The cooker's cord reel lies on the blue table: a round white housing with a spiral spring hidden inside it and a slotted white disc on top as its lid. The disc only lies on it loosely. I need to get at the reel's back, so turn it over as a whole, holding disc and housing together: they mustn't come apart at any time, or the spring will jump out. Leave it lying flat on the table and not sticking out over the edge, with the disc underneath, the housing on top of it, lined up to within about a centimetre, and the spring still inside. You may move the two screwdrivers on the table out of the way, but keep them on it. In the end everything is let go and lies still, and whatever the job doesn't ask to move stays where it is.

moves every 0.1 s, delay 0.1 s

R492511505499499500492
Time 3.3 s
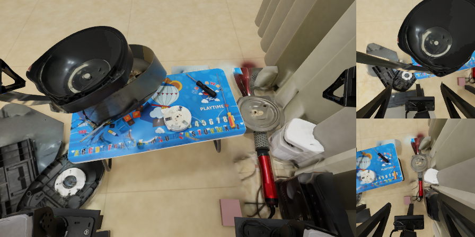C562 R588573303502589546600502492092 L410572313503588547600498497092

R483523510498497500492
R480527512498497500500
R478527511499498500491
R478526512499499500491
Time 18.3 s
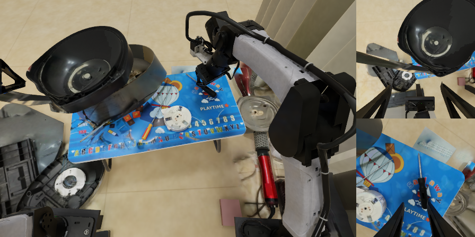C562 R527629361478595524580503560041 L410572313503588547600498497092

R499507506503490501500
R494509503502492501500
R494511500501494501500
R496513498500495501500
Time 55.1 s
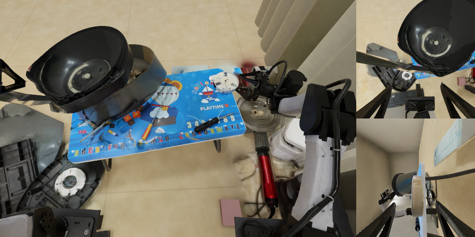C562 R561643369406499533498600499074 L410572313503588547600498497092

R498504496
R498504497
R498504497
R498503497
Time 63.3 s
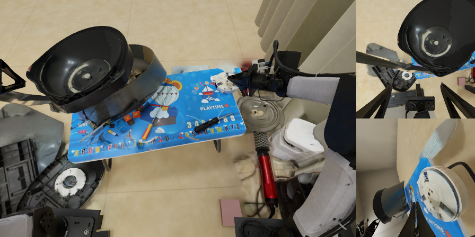C562 R550633366426542552533591474000 L410572313503588547600498497092

R495511505
R495511505
R496509504
R496507503
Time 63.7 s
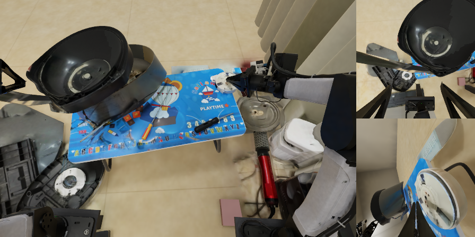C562 R549636367426542552533591474000 L410572313503588547600498497092

R496505503
R496504503
R497504503
R497504503
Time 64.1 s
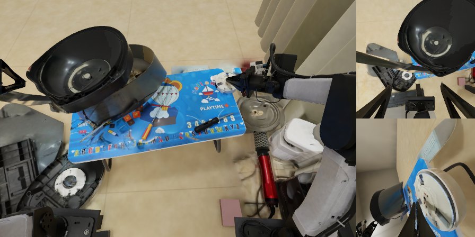C562 R549636367426542552533591475000 L410572313503588547600498497092

R497504503
R497504503
R497504503
R497503503
R498500503
R499497504
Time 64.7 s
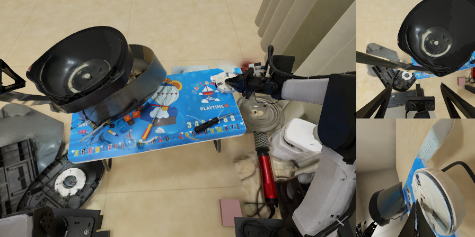C562 R548638367425543551533590473000 L410572313503588547600498497092

R500496504
R500496504
R500496504501500500514
R500496504501500500514
R500496503501500500510
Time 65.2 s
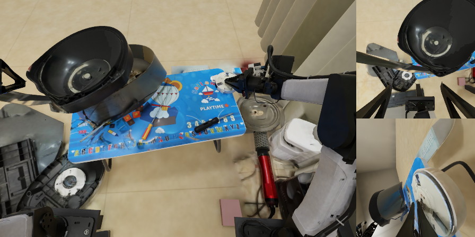C562 R548638367425543551533590473008 L410572313503588547600498497092

R500497503
R500497503
R500497503
R501497503
R501497503
R502497504
R503497504
R503497504
R503497503
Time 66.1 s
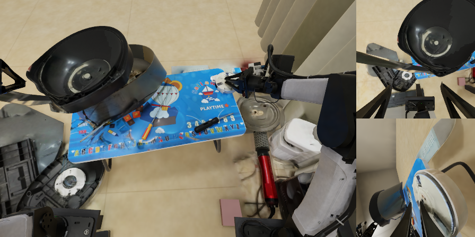C562 R549638367425542551533590473013 L410572313503588547600498497092

R503497503
R503497502
R503497502
R503497502
R503497502
R503497502
R503497502
R502498502
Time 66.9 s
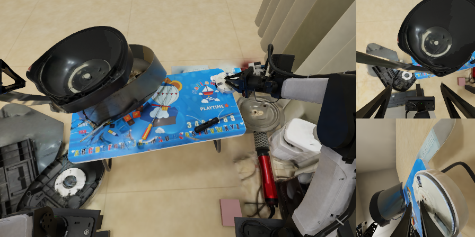C562 R549637368425542551533590473013 L410572313503588547600498497092

hold
hold
hold
hold
R500501500500500500513
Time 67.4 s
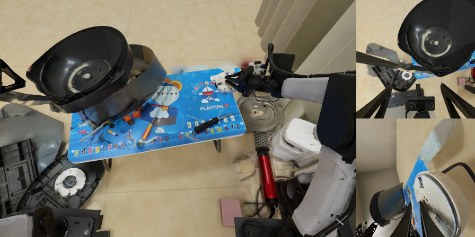C562 R549637368425542551533591473013 L410572313503588547600498497092

R500500500500500500513
R500500500500500500507
hold
hold
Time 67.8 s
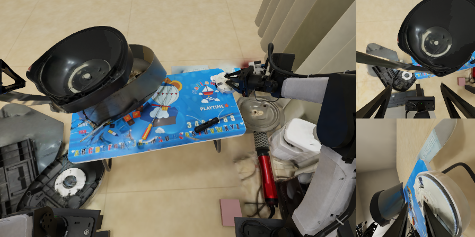C562 R549637368425542551533591474026 L410572313503588547600498497092

hold
R501501499
R502501500
R502501500
R502501500
R502501500
R502501500
R502501500
R502500500
R502501500
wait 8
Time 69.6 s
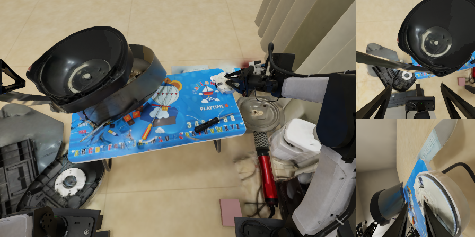C562 R549637368425542551533591474026 L410572313503588547600498497092

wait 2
R502500501
R502500501
R503500501
R503500501
R502500501
hold
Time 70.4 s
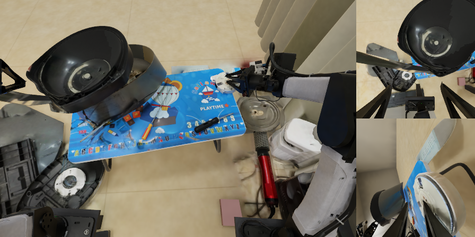C562 R550637369425542551533591473026 L410572313503588547600498497092

hold
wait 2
R500500500500500500492
R500501500500500500492
R500500500501500500485
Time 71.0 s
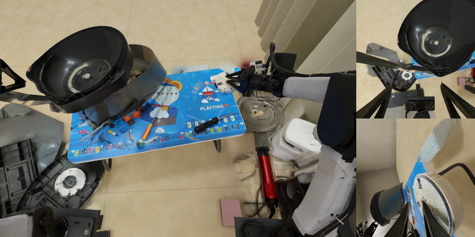C562 R550638369425542551533590473019 L410572313503588547600498497092

R500498500501500500487
R499497500501500500491
R499497500501500500495
R499497500
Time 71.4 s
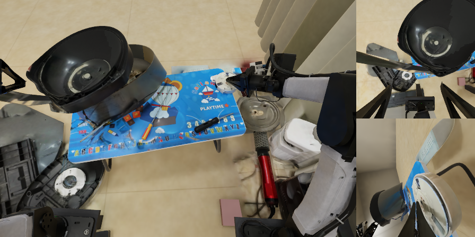C562 R550638368425542551533590473000 L410572313503588547600498497092

R499497500
R499497500
R493497499501499500500
R487498498501497500500
R488498497
R487498497
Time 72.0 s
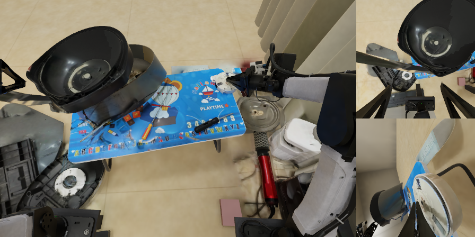C562 R550637369425542551533591473000 L410572313503588547600498497092

R483498496500496500500
R480498496500496500500
R482498496500496500500
R483499496500496500500
R484498496500496500500
